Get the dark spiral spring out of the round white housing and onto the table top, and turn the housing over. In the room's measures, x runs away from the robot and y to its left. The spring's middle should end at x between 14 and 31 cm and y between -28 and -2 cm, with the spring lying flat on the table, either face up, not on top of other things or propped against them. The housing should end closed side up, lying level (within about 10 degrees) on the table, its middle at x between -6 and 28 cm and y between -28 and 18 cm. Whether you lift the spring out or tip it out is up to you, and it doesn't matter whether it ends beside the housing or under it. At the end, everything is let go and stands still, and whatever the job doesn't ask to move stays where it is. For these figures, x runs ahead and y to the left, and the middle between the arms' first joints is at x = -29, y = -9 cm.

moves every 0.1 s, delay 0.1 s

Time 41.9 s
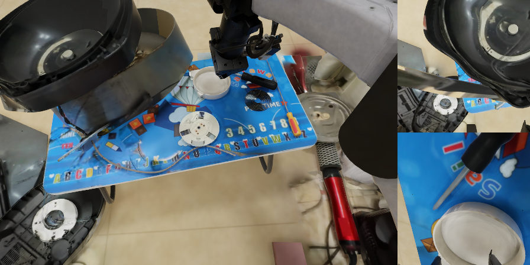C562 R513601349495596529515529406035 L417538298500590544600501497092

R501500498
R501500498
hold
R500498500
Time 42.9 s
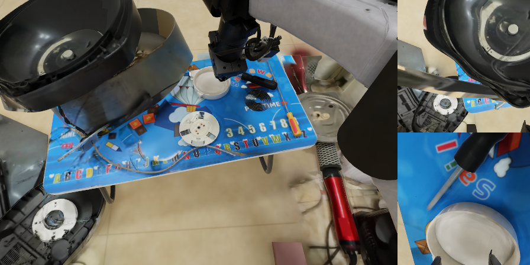C562 R512602348496596528517528406035 L417538298500590544600501497092

R500528499496497497500
R503528499496498497500
R505524495494498497500
R507518491493498497500
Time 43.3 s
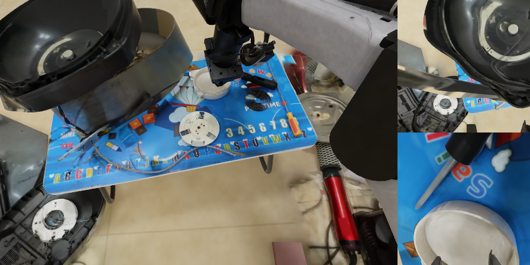C562 R511605347497596526519526405035 L417538298500590544600501497092

R511516485490499497500
R513515481488499497500
R515514478486499498500
R514513477485499498500
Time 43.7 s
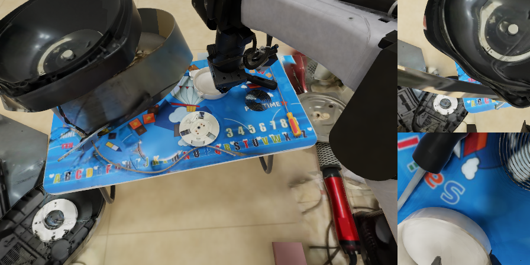C562 R514607341501598517521517404035 L417538298500590544600501497092

R513512479486499499500
R513511484488499500500
R510510490491499501500
R509510491492499501500
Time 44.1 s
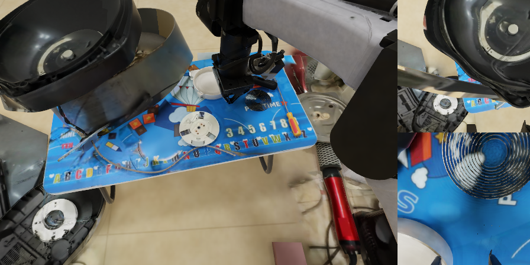C562 R518608334504600504522503402035 L417538298500590544600501497092

R505502496495500501500
R502493500498500502500
R498484509504500504500
R494477516508500505500
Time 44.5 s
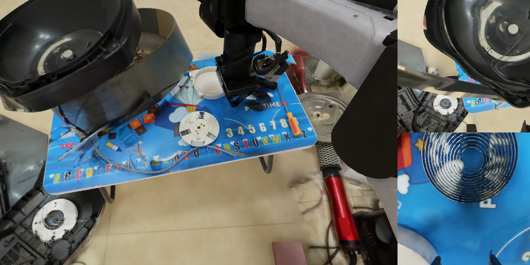C562 R520607331506600500522499402035 L417538298500590544600501497092

R491476523512500505500
R488474530515499506500
R492480525513500505500
R494485524512500504500
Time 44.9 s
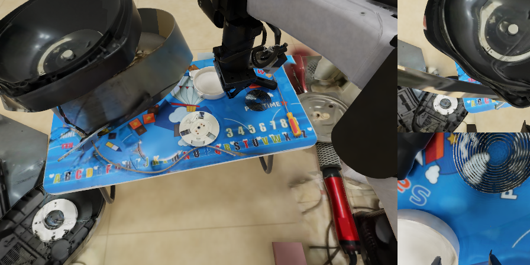C562 R517604336502600508522508403035 L417538298500590544600501497092

R494488522511500503500
R495490520510500502500
R496491517508500502500
R497492513507500502500
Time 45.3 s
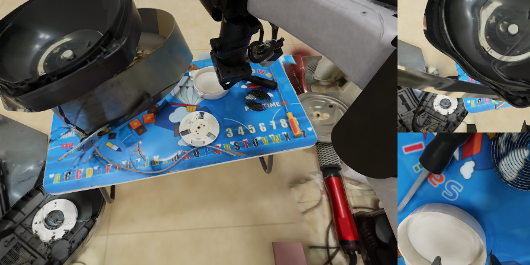C562 R515603342499598517521517404035 L417538298500590544600501497092

R496493513506499502500
R497496511505499501500
R497497512505499501500
R495498514506500501500
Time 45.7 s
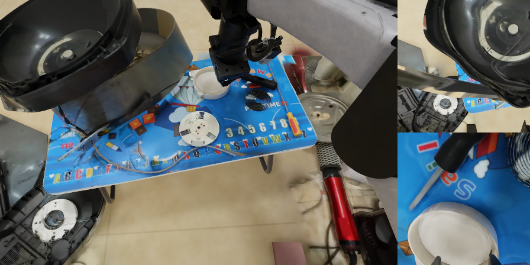C562 R514602344498598521521521404035 L417538298500590544600501497092

R496499512505499501500
R496499510504499501500
R497500508503499501500
R497501507
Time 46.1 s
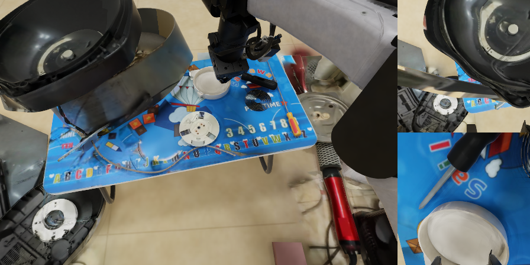C562 R514602346497597524520524405035 L417538298500590544600501497092

R498501506
R498501505
R499502503
R500502502
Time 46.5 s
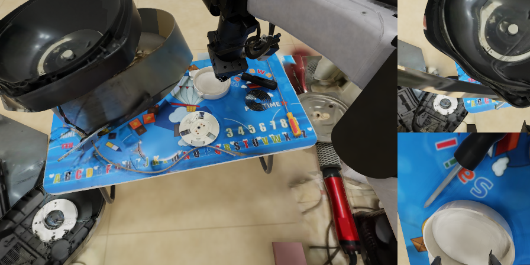C562 R513601347496597526520526406035 L417538298500590544600501497092

R500502502
R500502501
R500502501
R500502501
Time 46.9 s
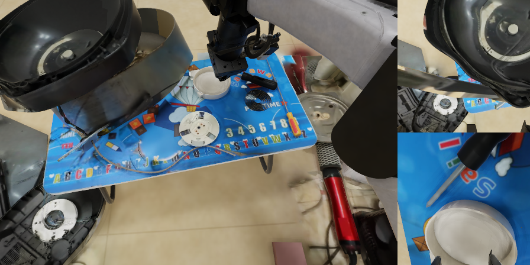C562 R513601348496596527521527406035 L417538298500590544600501497092

R500503500
R501504499
R501504499
R501504499
R501503499
